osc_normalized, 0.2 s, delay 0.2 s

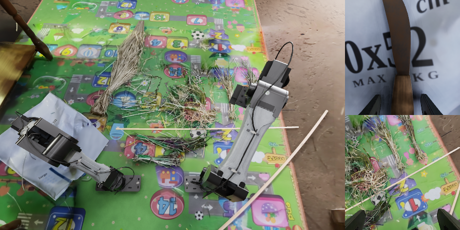R 240 -323 339, 46 -23 -86, -45 -89 -1, 92. L 201 544 32, 23 21 -95, 71 -71 1, 51. Camera -117 -45 915, 47 0 -88, 1 -100 0

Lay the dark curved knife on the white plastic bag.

[0.000, 0.000, 0.000, 0.000, 0.000, 0.000, -1.00, 0.000, 0.000, 0.000, 0.000, 0.000, 0.000, -0.12]
